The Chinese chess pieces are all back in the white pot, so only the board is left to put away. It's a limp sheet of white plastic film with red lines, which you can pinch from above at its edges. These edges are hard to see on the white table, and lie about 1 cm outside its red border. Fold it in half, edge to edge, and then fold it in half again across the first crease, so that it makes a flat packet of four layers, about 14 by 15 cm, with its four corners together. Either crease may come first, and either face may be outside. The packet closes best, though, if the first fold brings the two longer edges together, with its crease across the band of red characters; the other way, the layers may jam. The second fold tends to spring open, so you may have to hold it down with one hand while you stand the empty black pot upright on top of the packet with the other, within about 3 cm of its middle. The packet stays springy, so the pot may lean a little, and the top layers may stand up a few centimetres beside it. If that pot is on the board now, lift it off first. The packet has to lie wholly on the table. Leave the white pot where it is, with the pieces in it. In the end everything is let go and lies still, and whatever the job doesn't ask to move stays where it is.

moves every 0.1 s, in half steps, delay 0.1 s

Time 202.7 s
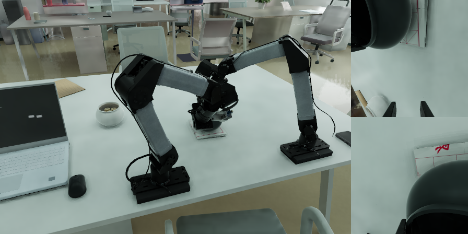C532 R522638478456590499590544504008 L518632445483579559513561422029

R494494502 L513490497494502490500
R494494502 L514490498494502490500
R494494502 L514490498495502488500
R494494502 L513492500497502490500
R494494502 L509496498498502494500
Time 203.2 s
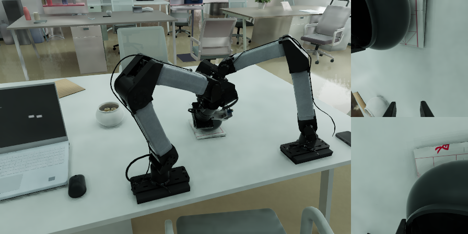C532 R522638478456590499590544504008 L519631444485580558514559421029

R496494501 L506498500
R496494501 L504500502
R496496501
R497496503
R498496501
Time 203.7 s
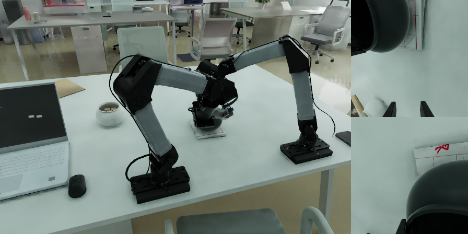C532 R522638478456590499590544504008 L520631444487581557515558420029

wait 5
R498494501
R498492501
R498492501
R498492501
R496492501500500503526
R496492501500500503526
R496492501501500504520
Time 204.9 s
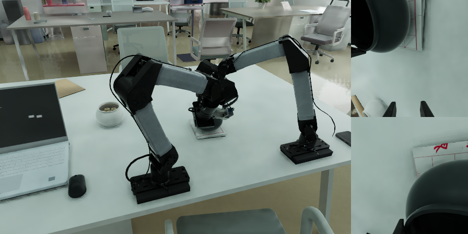C532 R523639477457590499590543504022 L520631444487581557515558420029

R490490503502500506500
R490490503502500506500
R491490505502500506500
R502466506502500506500
R514444504
R527422501504500505508
R538408502503500503508
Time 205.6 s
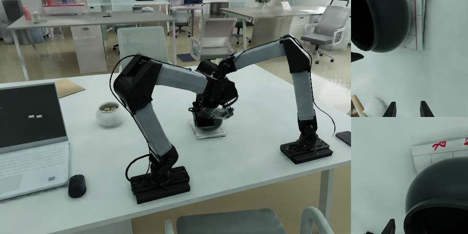C532 R524636477457590498590543503034 L520631444487581557515558420029

R558408498501500502507
R572418492
R594430478
R606440468499498493500
R617450462498498491500
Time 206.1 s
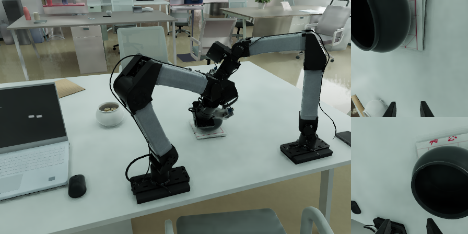C532 R532617476452588501588548503042 L520631444487581557515558420029

R620456462498498491500
R586478475497498490500
R552500485497498490500
R528518492497496490500
R517524496497496490500
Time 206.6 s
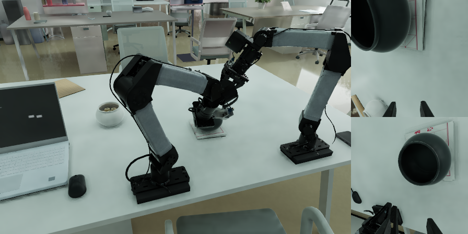C532 R547607471452588501588548504042 L520631444487581557515558420029

R514522498498498491500
R514522498498498491500
R513518500496498493500
R508512501
R503506500
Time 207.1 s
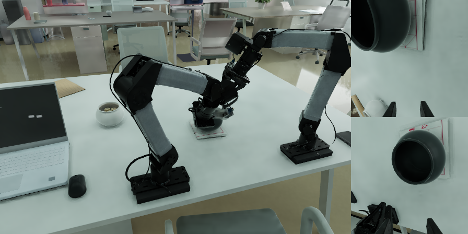C532 R549609471455589500589545504042 L520631444487581557515558420029

R499506498
R497504500
hold
hold
hold
